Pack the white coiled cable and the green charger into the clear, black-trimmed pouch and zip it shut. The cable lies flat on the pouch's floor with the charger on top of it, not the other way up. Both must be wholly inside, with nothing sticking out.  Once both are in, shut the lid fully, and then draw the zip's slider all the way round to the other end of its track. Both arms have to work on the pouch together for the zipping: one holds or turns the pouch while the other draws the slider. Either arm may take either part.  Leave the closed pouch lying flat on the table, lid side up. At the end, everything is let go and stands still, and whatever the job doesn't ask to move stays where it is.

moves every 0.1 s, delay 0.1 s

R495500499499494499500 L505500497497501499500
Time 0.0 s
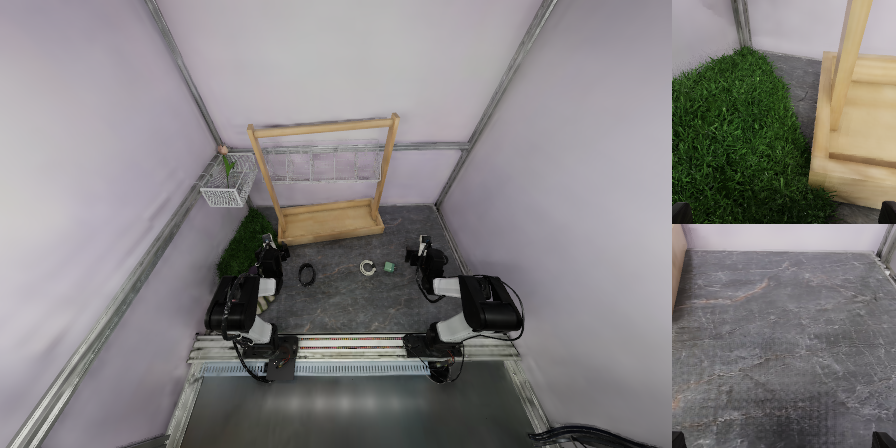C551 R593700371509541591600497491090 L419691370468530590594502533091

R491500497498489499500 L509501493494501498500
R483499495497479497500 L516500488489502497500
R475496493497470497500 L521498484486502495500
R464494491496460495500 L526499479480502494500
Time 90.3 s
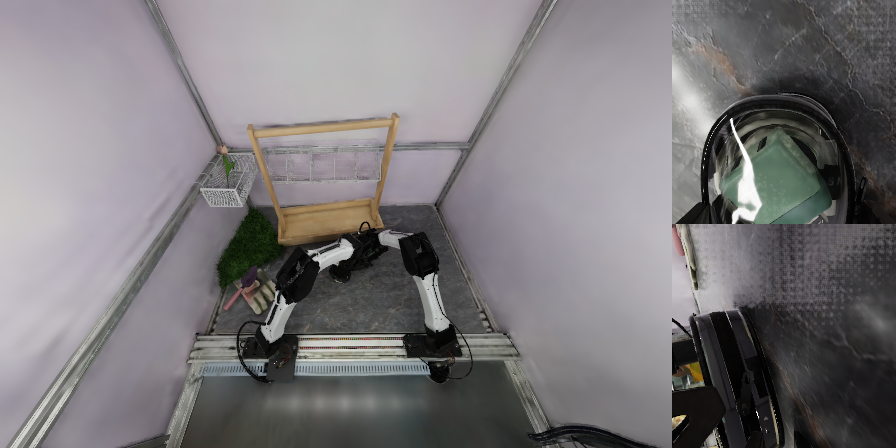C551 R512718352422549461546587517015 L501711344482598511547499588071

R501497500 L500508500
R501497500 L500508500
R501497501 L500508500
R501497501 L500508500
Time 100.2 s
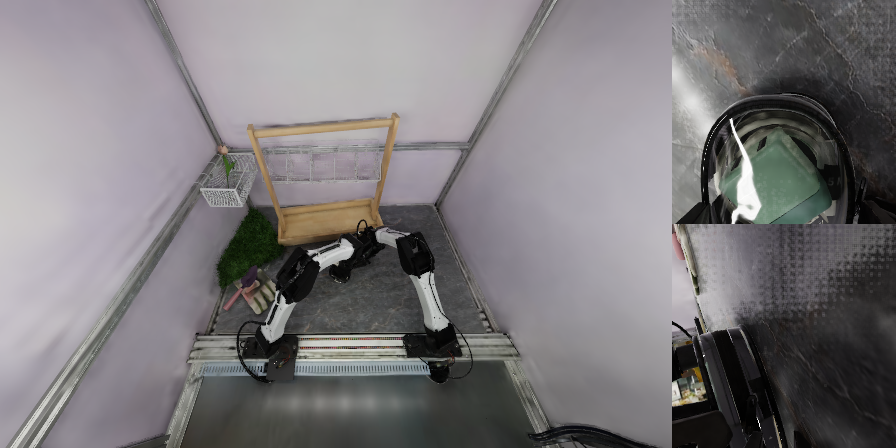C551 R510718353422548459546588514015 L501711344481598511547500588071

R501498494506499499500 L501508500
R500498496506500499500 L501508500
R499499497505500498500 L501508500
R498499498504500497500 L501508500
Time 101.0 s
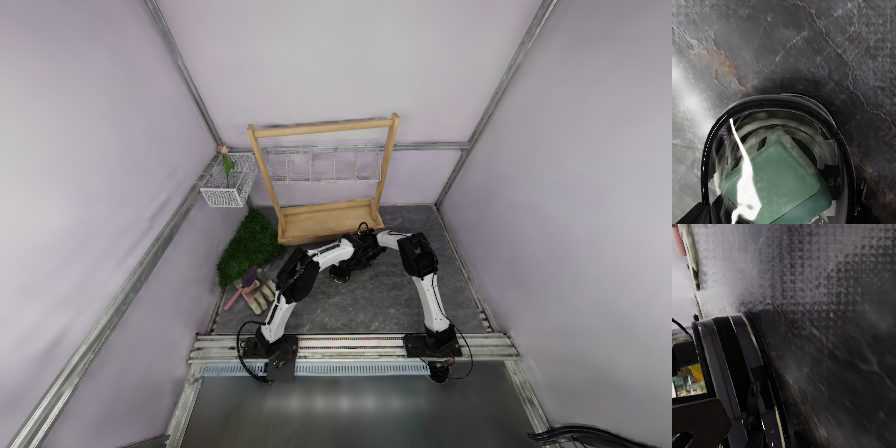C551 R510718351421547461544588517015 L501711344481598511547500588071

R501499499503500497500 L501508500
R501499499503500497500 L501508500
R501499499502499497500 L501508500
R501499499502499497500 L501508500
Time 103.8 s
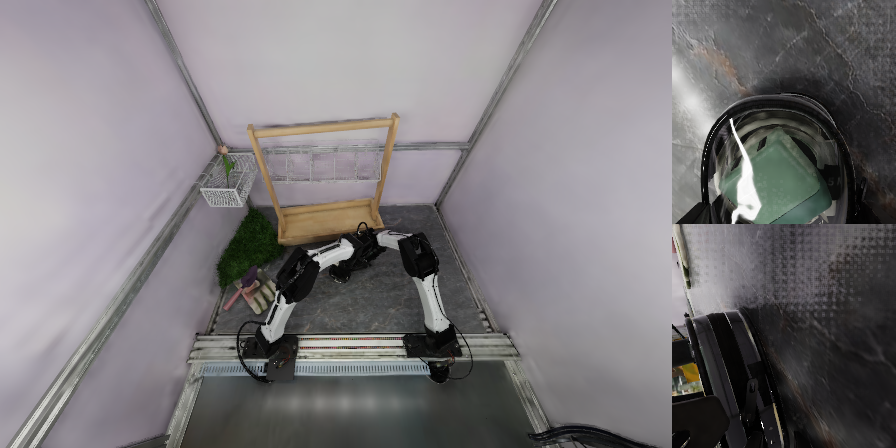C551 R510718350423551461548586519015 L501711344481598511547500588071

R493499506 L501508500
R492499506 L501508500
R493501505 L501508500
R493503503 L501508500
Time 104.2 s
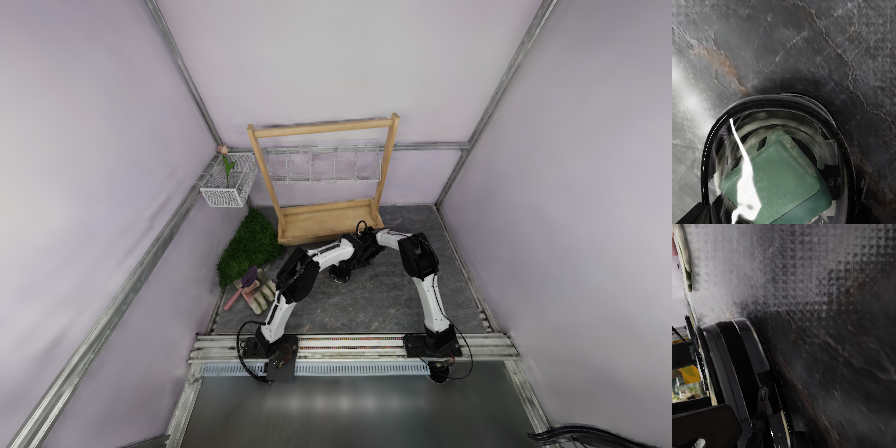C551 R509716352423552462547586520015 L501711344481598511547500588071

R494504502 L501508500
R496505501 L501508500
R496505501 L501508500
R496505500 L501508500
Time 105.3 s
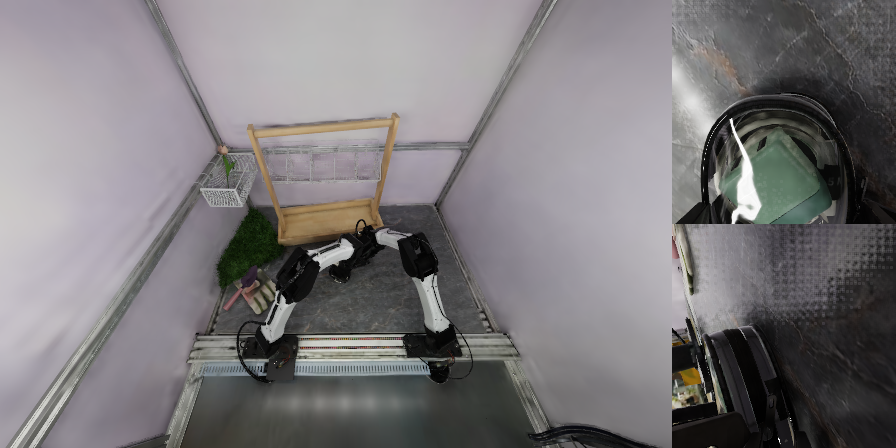C551 R508716353423552462548585521015 L501711344481598511547500588071

R498505498 L501508500
R499504498 L501508500
R499504498 L501508500
R502503500 L501508500
R505501501 L501508500
R509498505 L502504501501500499500
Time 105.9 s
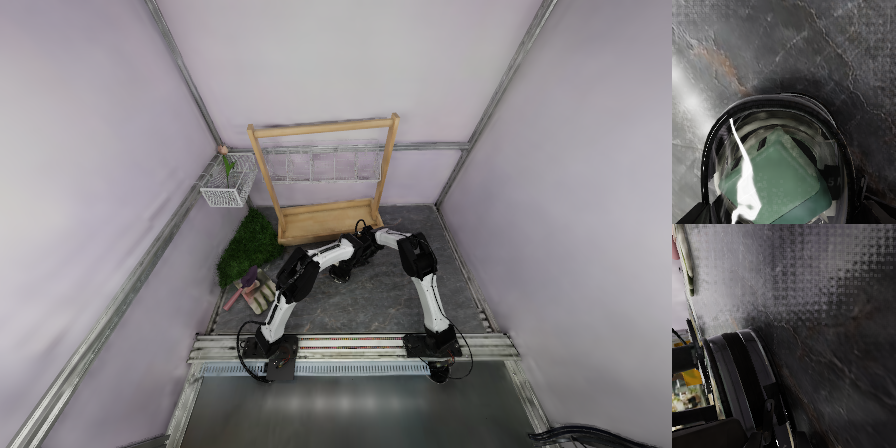C551 R508716353423551462548586520015 L501711344481598511547500588071

R514494510 L502500502502500498500
R518491510499504501500 L503499503503500497500
R522489507499508501500 L505498504503500496500
R527488502499513500500 L505498504503507497500
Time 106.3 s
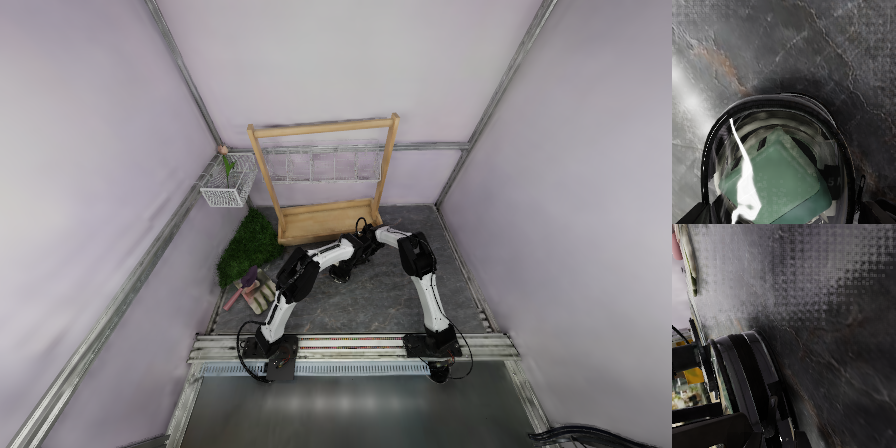C551 R511716355423551462548586517015 L501711344481598511547500588071

R528480503501516501500 L505498504503514497500
R522476503505519502500 L505498504504524497500
R518479502507522503500 L506498503503531496500
R514486495506525503500 L506498502502539497500
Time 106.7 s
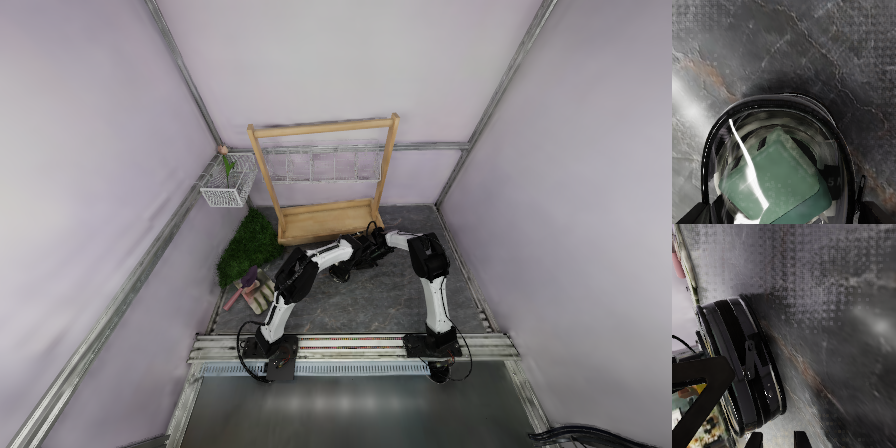C551 R518714351419551471552585507015 L500711344483598514558499582071

R511489495506527502500 L507498503503545497500
R507489497508529502500 L509498503503552497500
R505488499510531501500 L509498503503556498500
R500488498511533501500 L510498504503560498500
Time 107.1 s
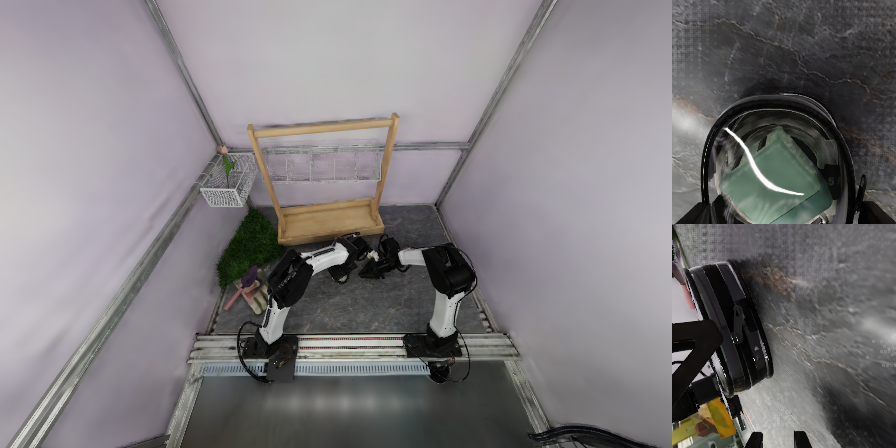C551 R523714341415552489553585491015 L499711344490598519585499552071

R497486499511535501500 L510498504503562498500
R493485501511538501500 L510498504502565498500
R492482504511540502500 L510498503502566498500
R489480507511542503500 L511497501502567498500
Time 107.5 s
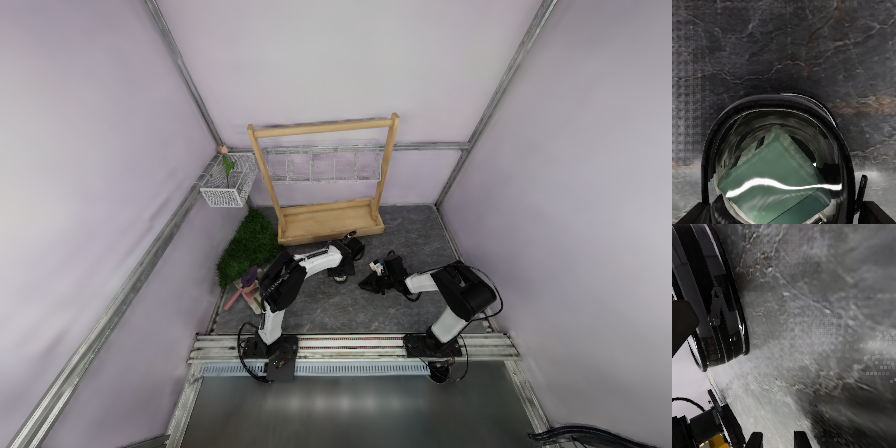C551 R521716328419557514553581477015 L500711346503598522600499491071

R489479509511543504500 L510498497502567498500
R488478512511544505500 L510498495501566498500
R489479513510545505500 L509497493501565499500
R491479516510546505500 L508498491501562499500
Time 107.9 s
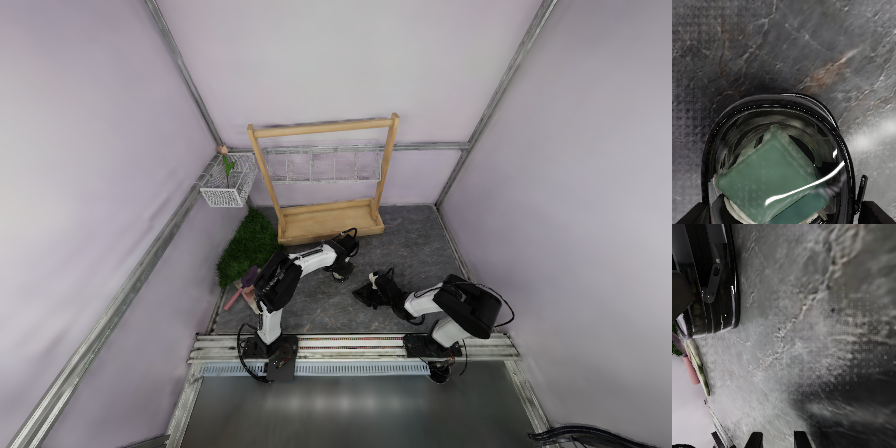C551 R512716320428559537549581467015 L501711348515597517578499437071

R493480517509545505500 L507498490501559499500
R493481521508544505500 L506498491501554499500
R495486521507542504500 L504498493501548500500
R500492520508536499500 L503497496501541499500
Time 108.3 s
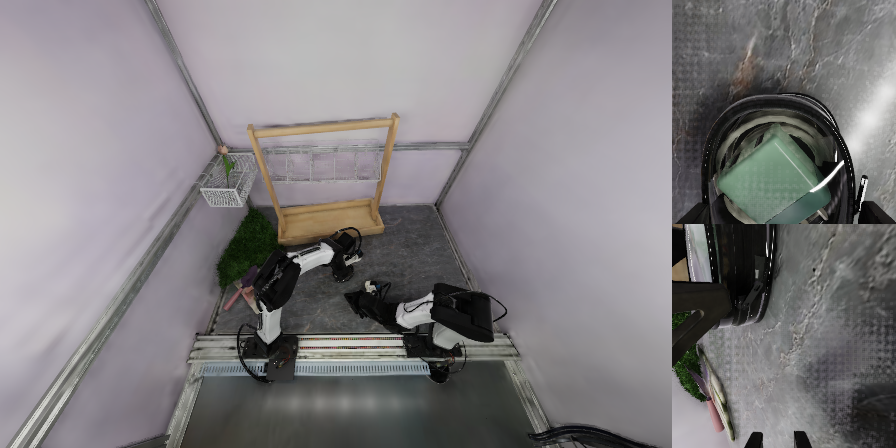C551 R504712319441555559535583458015 L503711346522597507536499407071

R503495518510531495500 L503498496500535499500
R506495518510525493500 L502498497502524499500
R507495516510521492500 L502498497502515499500
R511495516509517493500 L502499497502509499500
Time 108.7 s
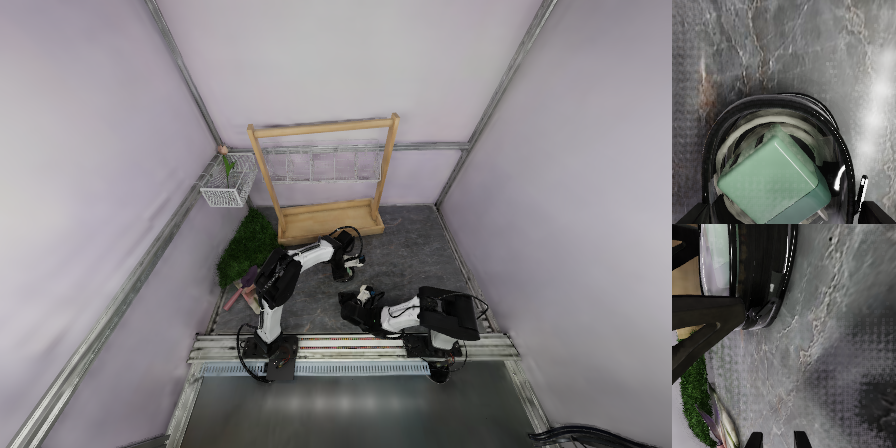C551 R499712320456554572531584455015 L503711346523597502511500401071

R514496516508514493500 L502500498502505500500
R516496514507512495500 L502502497501503500500
R514495513507509497500 L503504497500503501500
R511494511506508499500 L504505496
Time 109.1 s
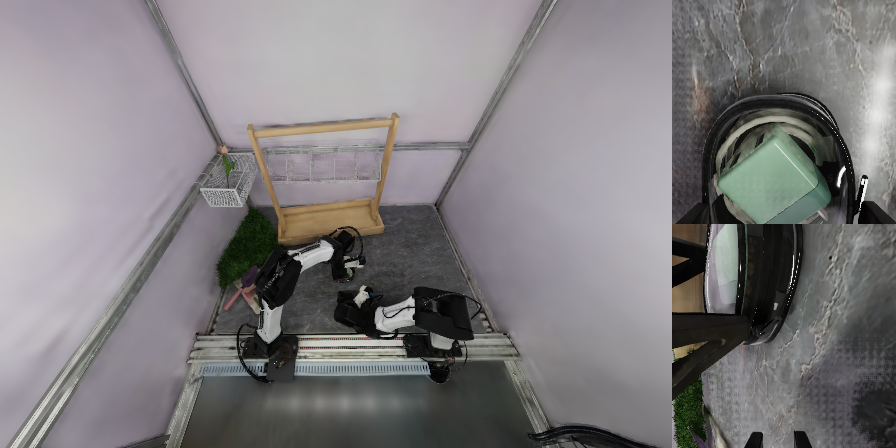C551 R500713322464555575533583455015 L503711346523597502508500400071

R509493510506507500500 L504506495499502502500
R509493510506506500500 L504506496
R508493510506506500500 L504505496
R508493510506506500500 L504505495
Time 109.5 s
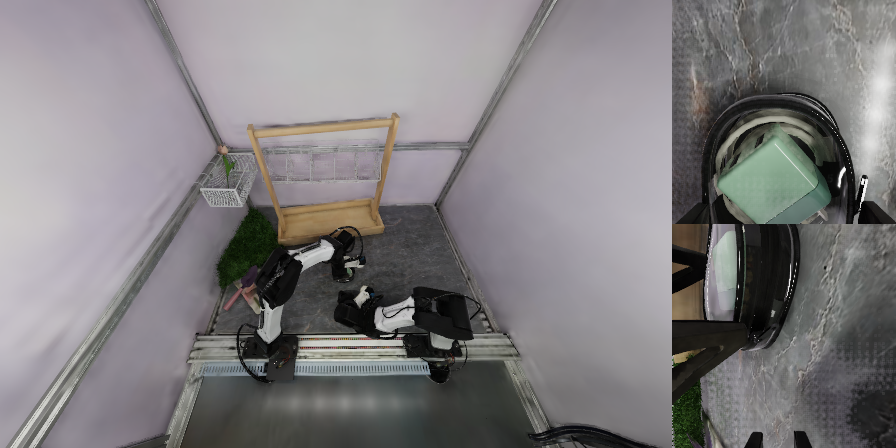C551 R501713322465555576533583455015 L504711346522597501508499400071

R508493510506506500500 L504505495
R507492510506505500500 L504505496
R507492509506505500500 L503505496
R507492509506505500500 L504505495
R507492509506505500500 L504505495
R507492510506505500500 L503506495
R507492509506505500500 L504505496
R507493509505505500500 L504505496
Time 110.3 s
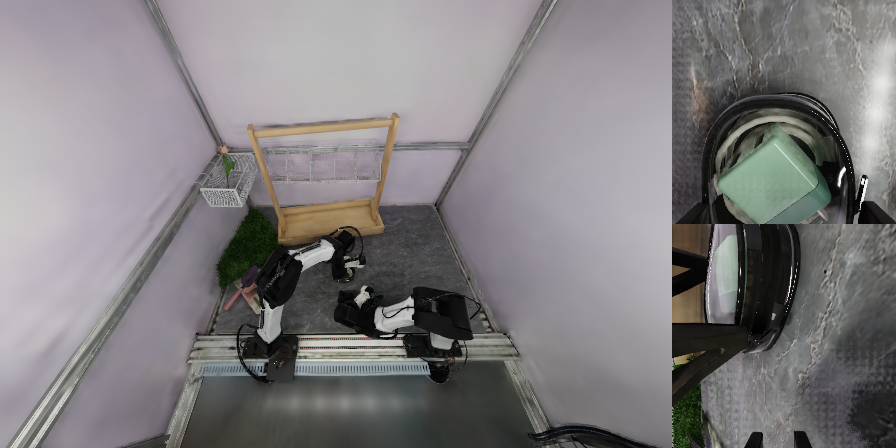C551 R501713322466554577533583455015 L504711346522597501508499400071

R506493508505505500500 L504505496
R506493508504504500500 L503505496
R505493508504504501500 L503505496
R505494507504504501500 L504505496
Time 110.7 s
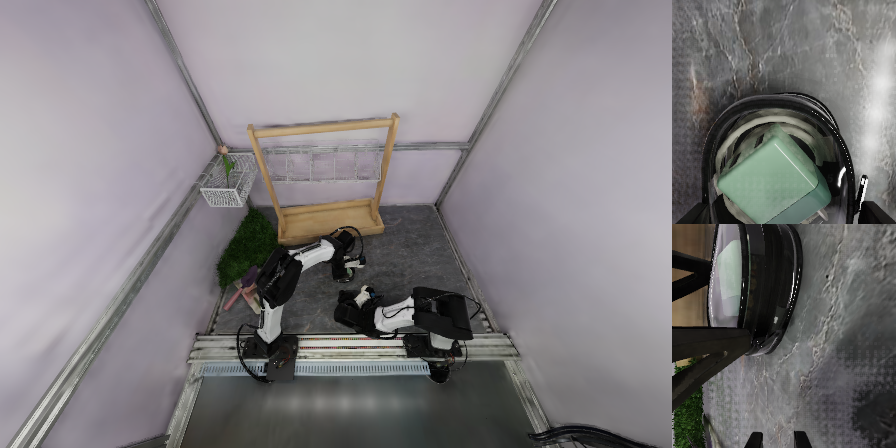C551 R501713322467554577533584456015 L504711346522598501508499400071

R505494507504504501500 L504505496
R505494507504504501500 L503505496
R505494507504504500500 L503506496
R505494507504504500500 L504505496
R505494507503503501500 L503505496
R504495506503503501500 L503505496
R504495506503503501500 L503505496
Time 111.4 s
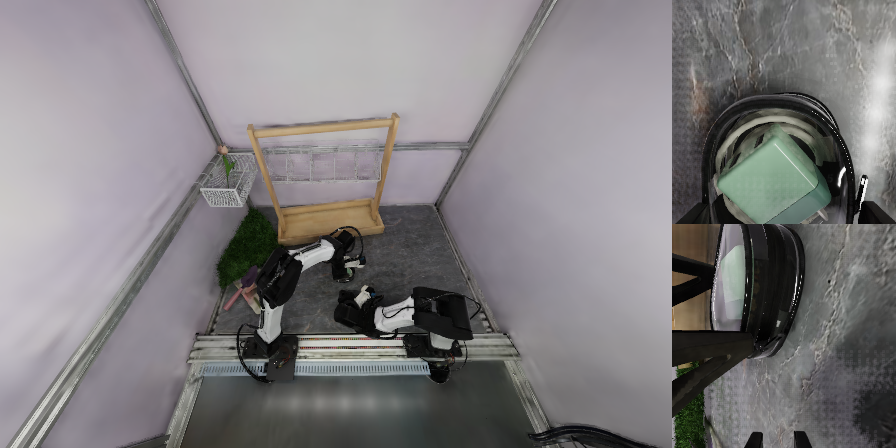C551 R502712323467553578532584456015 L504711346522598501508499400071

R504495505503503501500 L503505496
R504495506503503501500 L503505496
R504495506503503501500 L503505496
R502498513503503501500 L502508497
R500502520503503500500 L500510499500500501500
R495505522503503499500 L500510499
R489506523503503499500 L500510499
R486504520503502499500 L500510497
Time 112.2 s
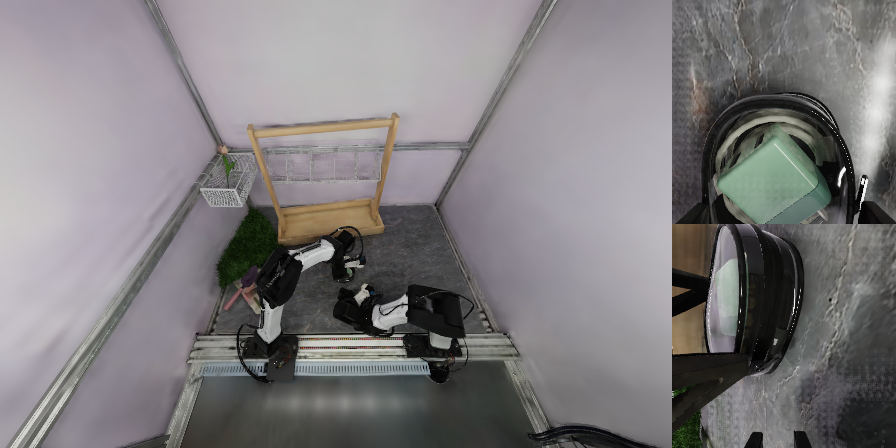C551 R501715327471553580533584456015 L504711346522598501508499400071

R488504519503502499500 L500510497
R495503518503503499500 L500510497
R499502518502503498500 L500510497
R501500515502502499500 L500510497
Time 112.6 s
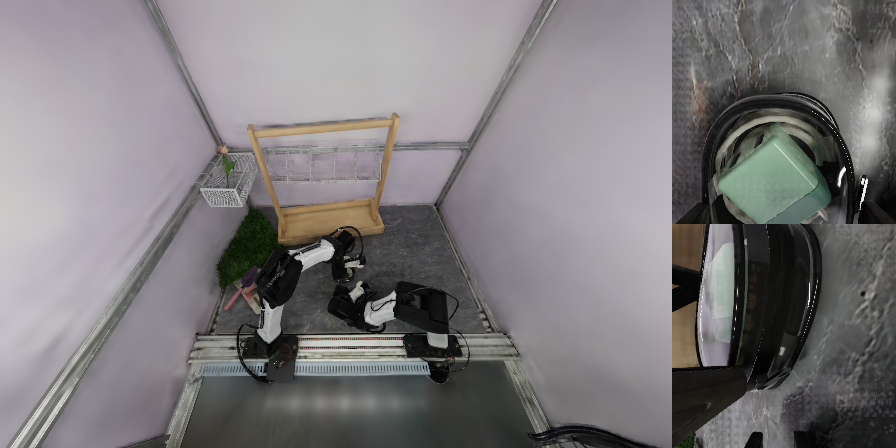C551 R498718331473552581533584457015 L504711346522598501508499400071

R501498513502502499500 L501510496
R506499510 L501510496
R508500508 L500510497
R512499507 L500510497
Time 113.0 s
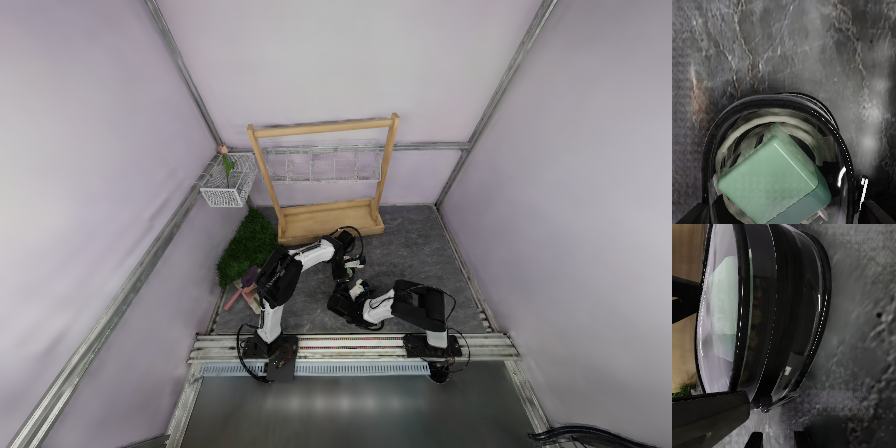C551 R498717334474552581533584457015 L504711346522598501508499400071

R514500505 L500510497
R515499504 L501510496
R516499504 L500510497
R518499504 L500510497
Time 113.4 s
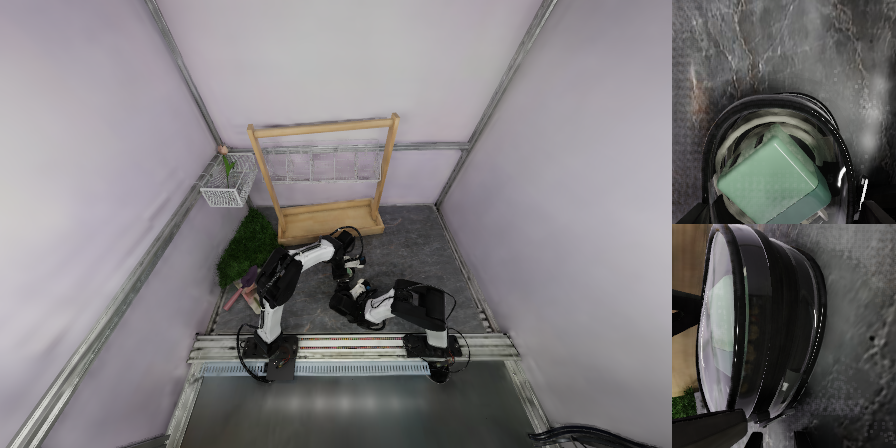C551 R500718334474551582532585458015 L504711346522598501508499400071

R518499504 L500510497
R518499504 L501510496
R519499504 L500510496
R520499505501501497500 L500510497
